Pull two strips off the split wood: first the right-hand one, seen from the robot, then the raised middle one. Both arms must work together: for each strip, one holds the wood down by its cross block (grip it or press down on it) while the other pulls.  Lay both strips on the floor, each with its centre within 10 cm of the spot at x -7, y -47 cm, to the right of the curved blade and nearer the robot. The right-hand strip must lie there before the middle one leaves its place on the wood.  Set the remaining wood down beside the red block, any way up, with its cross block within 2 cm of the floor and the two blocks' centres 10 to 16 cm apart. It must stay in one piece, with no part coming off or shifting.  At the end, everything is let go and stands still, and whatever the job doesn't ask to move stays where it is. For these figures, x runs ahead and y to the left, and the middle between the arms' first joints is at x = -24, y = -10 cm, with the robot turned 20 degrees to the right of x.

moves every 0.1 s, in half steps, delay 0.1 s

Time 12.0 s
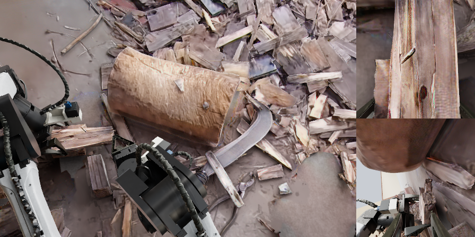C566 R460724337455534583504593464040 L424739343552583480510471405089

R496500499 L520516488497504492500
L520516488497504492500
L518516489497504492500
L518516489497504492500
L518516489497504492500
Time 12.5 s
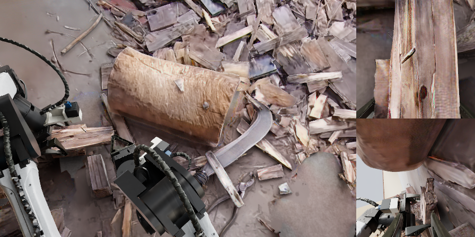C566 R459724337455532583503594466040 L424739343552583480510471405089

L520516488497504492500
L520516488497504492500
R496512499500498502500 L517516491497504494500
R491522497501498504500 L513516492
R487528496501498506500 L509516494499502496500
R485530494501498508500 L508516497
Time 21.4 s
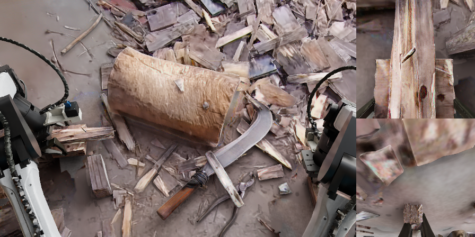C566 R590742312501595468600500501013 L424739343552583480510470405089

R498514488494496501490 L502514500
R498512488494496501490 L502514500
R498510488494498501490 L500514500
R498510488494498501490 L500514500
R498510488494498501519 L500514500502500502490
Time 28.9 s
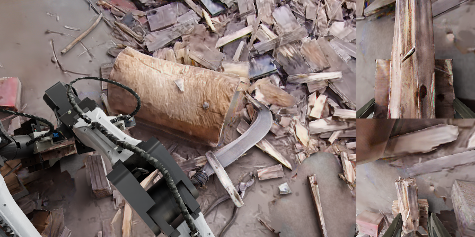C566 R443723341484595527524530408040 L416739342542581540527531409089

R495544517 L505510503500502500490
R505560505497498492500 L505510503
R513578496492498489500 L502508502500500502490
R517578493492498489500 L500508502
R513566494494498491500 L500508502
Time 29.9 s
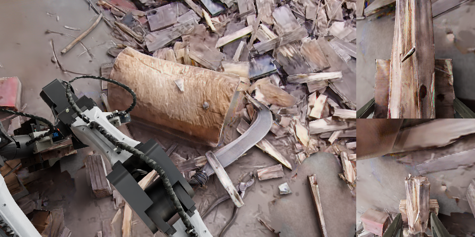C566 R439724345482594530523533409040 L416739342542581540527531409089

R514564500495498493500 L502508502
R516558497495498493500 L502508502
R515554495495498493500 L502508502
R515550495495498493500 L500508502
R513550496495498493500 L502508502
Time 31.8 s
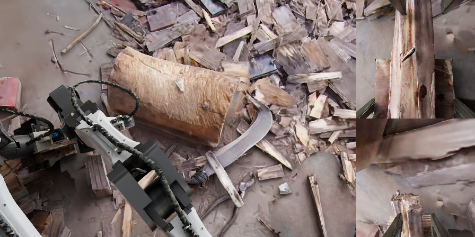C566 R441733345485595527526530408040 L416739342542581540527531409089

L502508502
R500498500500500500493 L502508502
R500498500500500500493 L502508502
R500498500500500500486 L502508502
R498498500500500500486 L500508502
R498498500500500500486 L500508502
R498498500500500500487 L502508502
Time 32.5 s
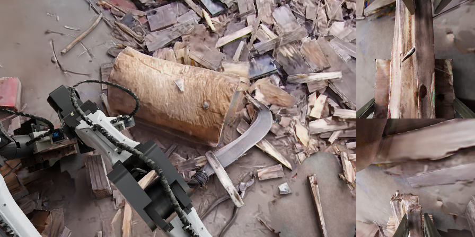C566 R441733345485595527526530408020 L416739342542581540527531409089

R500502498500500500489 L502508502
R500504500500500500490 L500508502
R500504500500502500494 L500508502
R500504498500502500494 L502508502
R500498498500502500494 L502508502
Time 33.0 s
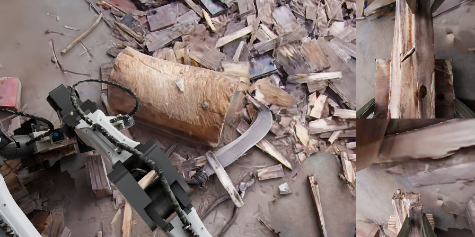C566 R441733345485595527526530408015 L416739342542581540527531409089

R501492496 L500508502
R503488495 L500508502
R505482493 L502508502
R507474491 L500508502
R506468489 L502508502
R521454490503504495490 L502508502
R535442490505504491490 L502508502
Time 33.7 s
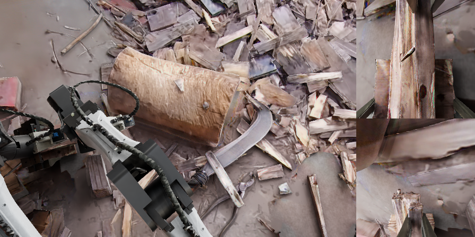C566 R441732345485595528526531408015 L416739342542581540527531409089

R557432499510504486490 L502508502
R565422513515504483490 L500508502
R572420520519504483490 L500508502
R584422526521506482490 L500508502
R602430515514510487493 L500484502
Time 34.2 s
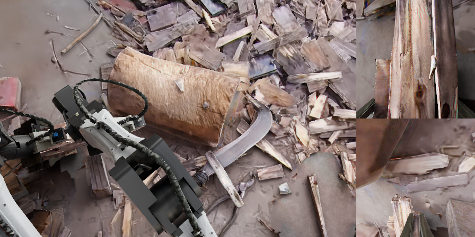C566 R451726342494596529527529408010 L416739342542581540527531409089

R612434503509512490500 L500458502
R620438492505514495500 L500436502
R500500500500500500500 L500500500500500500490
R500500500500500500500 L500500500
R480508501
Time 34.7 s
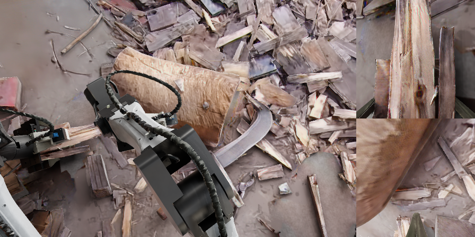C566 R470719343503595531520530407000 L416739342542582540527530409089

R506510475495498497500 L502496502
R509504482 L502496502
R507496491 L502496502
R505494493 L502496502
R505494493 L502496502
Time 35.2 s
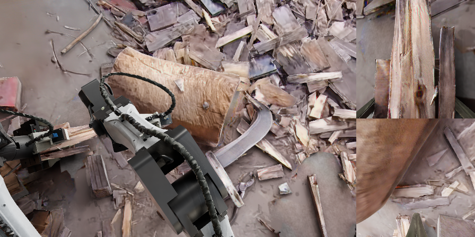C566 R469721342503595531522529407000 L416739342542582540527531409089

R503492495 L502496502
R500488500 L502496502
R498486502 L502496502
R496486503 L502496502
R496490503 L502496502
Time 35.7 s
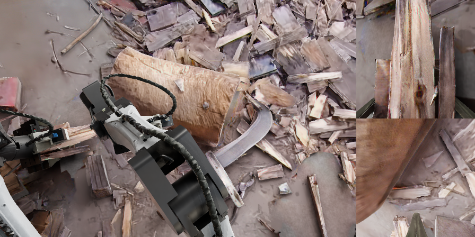C566 R469722341504595530522528407000 L416739342542582540527531409089

R498496502
hold
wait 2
R487502496495498507507 L500494502
R474502492494494515507 L500490502
R453504488488490526509 L500484502
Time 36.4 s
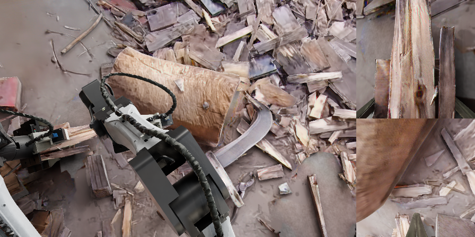C566 R469720341503595530522529407002 L416739342542582540527531409089

R436504484486486535507 L500478502
R426504480485482541510 L500470502
R417504480485480545507 L500464502
R418506481484478547510 L500458502
R419510479483478545507 L498452502
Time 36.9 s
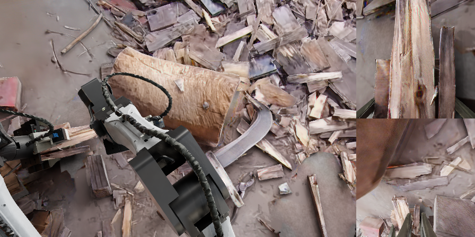C566 R459720338481596522523526406017 L416739341542582539527530409089

R426518480486482537505 L496450503
R432528481489486528500 L494454503
R452532490491490518500 L496462501
R458540489494492511500 L498468498
R461544486495494505500 L498470498
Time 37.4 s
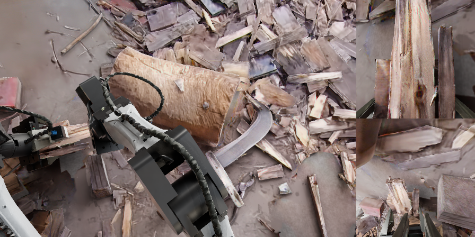C566 R450719337464592516524526407023 L416736342542582540527530409089

R461544486494496503500 L496470501
R468540489494496503500 L496470501
R474540490494498503500 L496472503
R478540492 L496482501
R476544492 L498494498
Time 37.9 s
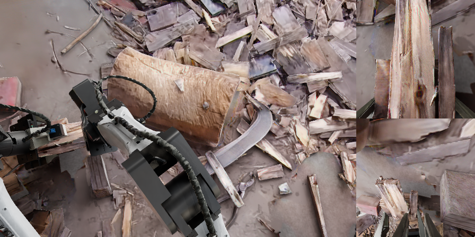C566 R445721336461591515526526407023 L416732342542582540527531409089

R474544490 L501504496
R473544486 L501506496
R480540487 L500504498
R484536491
R488534492
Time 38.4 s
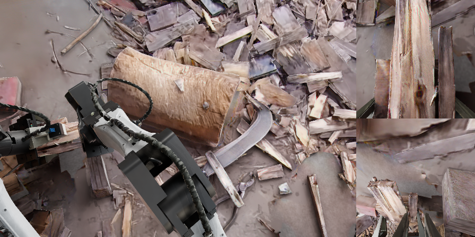C566 R442722336461591514526526407023 L416731342542582540527531409089

R489534494
R490536491
R490536491
R492532491
R492518491
R494502499
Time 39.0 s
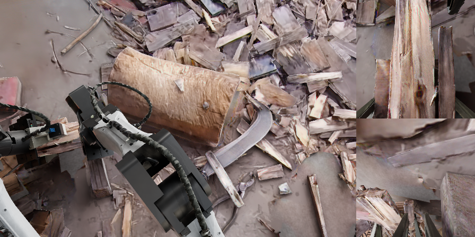C566 R442727335462592512526523406023 L416731342542582540527531409089

R494492503
R497492505
R500494502
R500496502
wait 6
R497498505
R493498509
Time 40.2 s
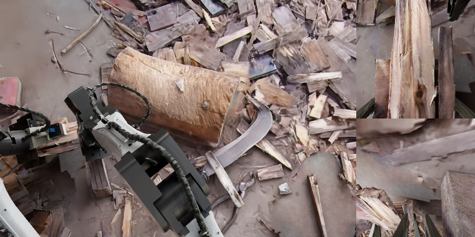C566 R441727335461591512526524407023 L416731342542582540527531409089

R493500509
R497512505
R501528496495500495500
R503540491493500493500
R503542491493500493500
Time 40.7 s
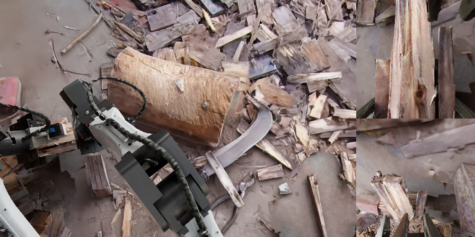C566 R438724338458590515526527407023 L416732342542582540527531409089

R502534489495500495500
R504528489495500495500
R504522487495500495500
R504522487495500495500
R504522487495500495500
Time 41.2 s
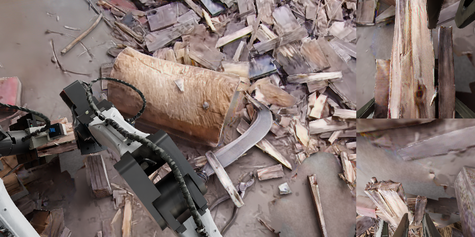C566 R437726339459590514526526407023 L416732342542582540527531409089

R504524487495500495500
R506522489495500497500
R505514493
R502504498
hold
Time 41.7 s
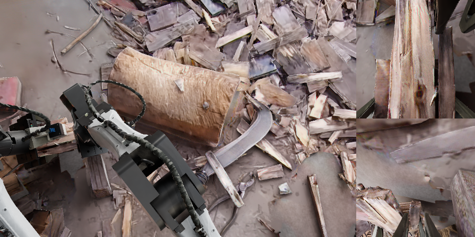C566 R438728337460591512526524407023 L416732342542582540527531409089

hold
R500506500
R498512500
R498516502
R494520503
R491518506
R488512510
R488502510
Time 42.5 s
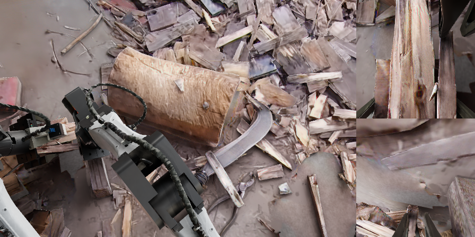C566 R438732336462592511526522406023 L416732342542581540526531409089

R488498510
R489498508
R489498508
R491498506 L503500495
R491498506 L503500495
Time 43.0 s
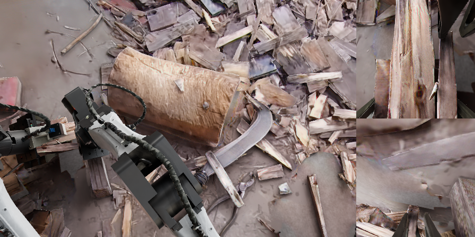C566 R438733337461592511526522406023 L416732343542581541526532409089

R491498506 L504500497
R494498503
R496496503
R500496502
R502496502
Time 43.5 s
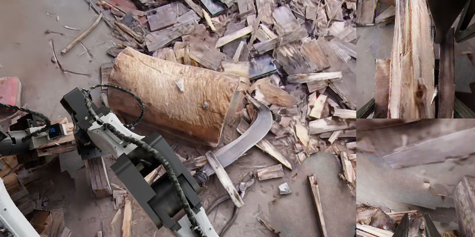C566 R437733337460591512526524406023 L416732342542581540526531409089

R502496502
R502496502
R502496502
R502496502
R502496502
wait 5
R500498500500500498493
R500498500500500500493
R500496500500500500488
R500496502500500500490
R500496500500500500490
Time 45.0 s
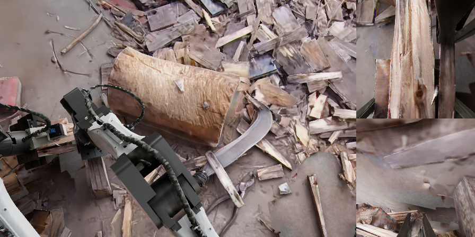C566 R437733337460591512526524406015 L416732342542582540527531409089

R500498498500498498491 L496498503
R500498498500498498495 L496498503
R500498498500498500495 L496498503
R502494498500498500495 L499498504
R506488497 L498498502
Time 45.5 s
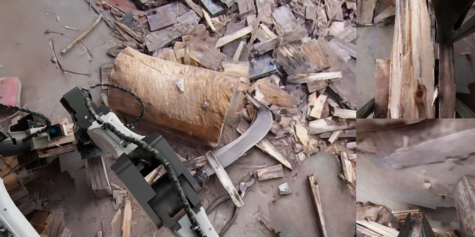C566 R437733338461591512526523406014 L416732342542582540527531409089

R510482496 L496498503
R515476495 L496498503
R528468497500500500490 L499498504
R537462502500502502490 L497498507
R550458506502504502490 L495498507
R561458510504506499490 L495498505
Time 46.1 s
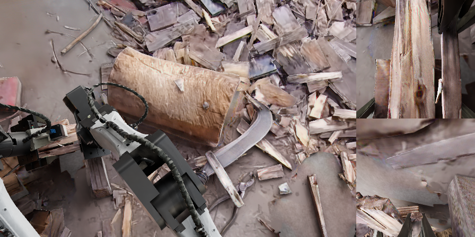C566 R440730337461591512525523406014 L417732341543582539527530408089

R573456514507512495490 L497498505
R582454517512516490490
R594450517514514487490
R602446517516512485490
R613442511510504486490
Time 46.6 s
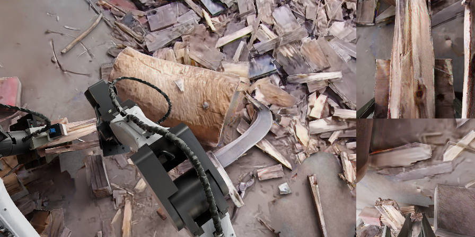C566 R456723336467593515519522404014 L416732342542581540527532409089

R622440502504498487490 L501500496
R632440490498490488490 L501502496
R638444475492484491490 L503502495
R645448459485476496490 L503490495
R651452446478472504490 L503478495
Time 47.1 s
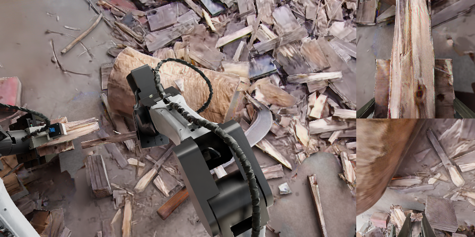C566 R481711337474595515520521404014 L416732343542581541527532409089

R654464439477462506490 L500478502495490497490
R655472435477456508490 L496480513495482497490
R653490433482440501490 L491486528495464493490
R649502436486428498490 L486490539494450491490
R648508440491418495490 L484494547494442489490
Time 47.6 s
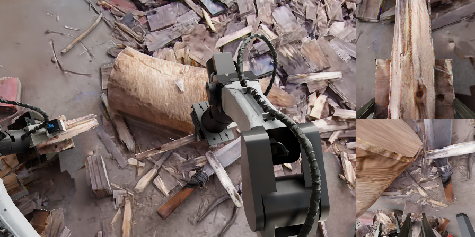C566 R515706330472596499537510408014 L415731344541581542536528411089

R652512450495414493490 L484500549492436487490
R656524453494410491490 L482502550490434488490
R660536449492408489490 L480508550490432488490
R654550439490404490490 L479512546490430488490
R647558434490402488490 L477518544488430488490
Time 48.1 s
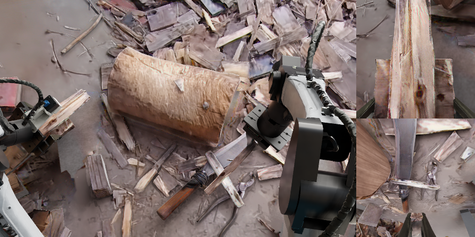C566 R546707324479597488574507433014 L414730353532580551567519428089

R630574427490398488490 L477522542487428486490
R615588424490396488490 L475528543487428486490
R596606421490396488490 L472528547488428488490
R585616429492398487490 L468524552490428490490
R563604453496426490490 L466518552492428491490
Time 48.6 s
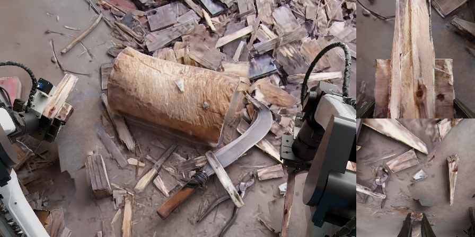C566 R570720311497597477599499483014 L412732360520582554591505458089

R545590476499452492490 L466516550493430493490
R530578495501474496490 L467518544493438495490
R515576495502486498490 L468518536496446499490
R506572489498494498490 L473516523496462503490
R502566486 L476514512499474504490
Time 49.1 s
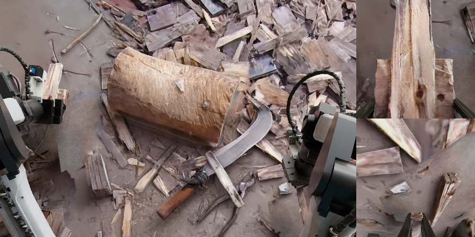C566 R577734308506597477599496509014 L410734368508584554599496490089

R502554486 L479512510499484506490
R500544486 L481510509501488508490
R500532488 L483510509502490510490
R500524488 L483510507502492510490
R500520488 L485508509501494508490
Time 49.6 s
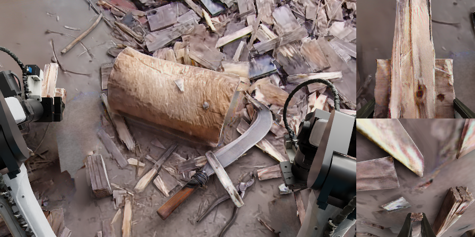C566 R577740307507597478599495510014 L409735368505585553600496498089

R500518486 L489504508503498506490
R497518484 L493498509503498506490
R497518484 L495494509
R498514486 L499494504
R498508488 L500496502
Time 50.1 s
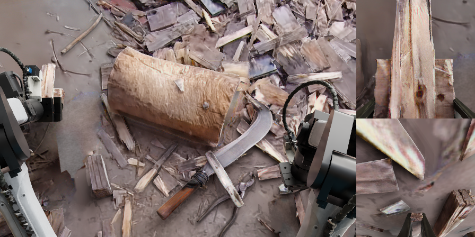C566 R577742307507597477599495510014 L407736369501585553600499500089

R499504494
R499504494
R499502494
R499502494
R499502494
R499502496
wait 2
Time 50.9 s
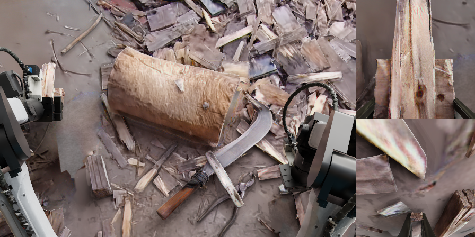C566 R577743306507597476599495510014 L407736369500584553600500500089

hold
R498500500500500502517 L500508498
R498500500500500502517 L500518498
R498500500500500502514 L500528500
L500536498
L502542498
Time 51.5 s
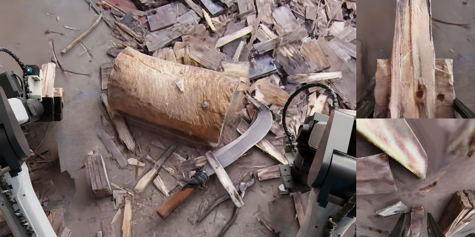C566 R577743306507597476599495510030 L407737369500584554600500500089

L500540498
R500482500 L498530502
R500466500 L497524507
R500452500 L497520507
R502436502 L497520507
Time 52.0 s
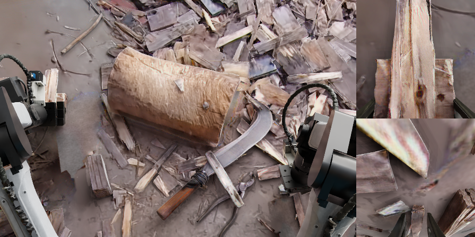C566 R577743305506596474599496510030 L407742368501585553600499500089

R505412505 L498520502
R507394503506500497500 L498520502
R507382495 L498516502502502500514
R506376487 L498510502502502500505
R504392485 L498510502
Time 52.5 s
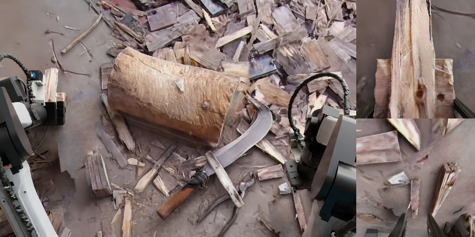C566 R577729304507597476599496510030 L407742369500584554600500500090

R501410484 L501514496
R498442486 L503504483
R498462490 L504492473
R499474496 L505478467
R500476502 L506464463
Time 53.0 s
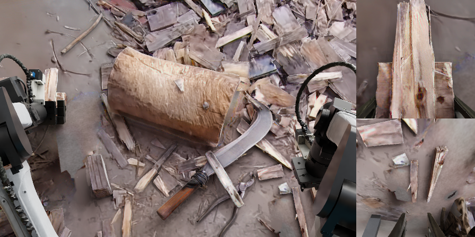C566 R578718302506597475599496510030 L407741370500583555600500500092

R503476504 L503430469
R503476506 L501410469
R503478506 L503398469
R503484504 L503394469
R500494502 L506414466493500497500
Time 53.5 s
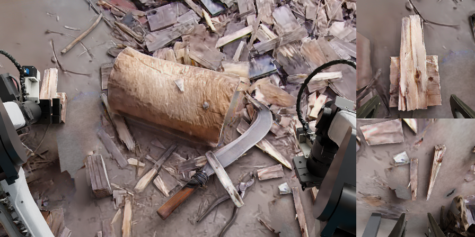C566 R578716302506597476599496510030 L408728366500583556600500499092

L508438462491500495500
L510472464489502496500
L510498464489502494500
L509508468489502494500
L509506470491500495500
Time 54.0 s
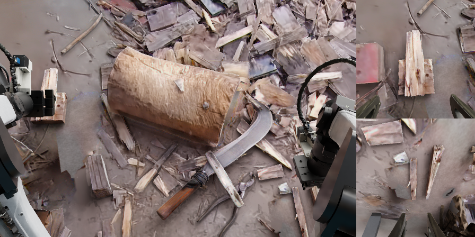C566 R578715302506597476599496510030 L408716364500582557600501499092

L506504475491500497500
L506504477493500497500
L503498483
L501494492
L500492498
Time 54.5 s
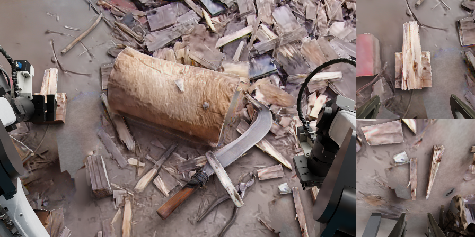C566 R578715302506597476599496510030 L409718361501584554600499499092

L500496500
hold
hold
hold
hold
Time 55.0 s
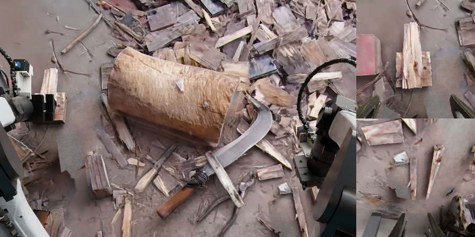C566 R578715302506597476599496510030 L409717361501584554600499499092

hold
hold
hold
hold
hold
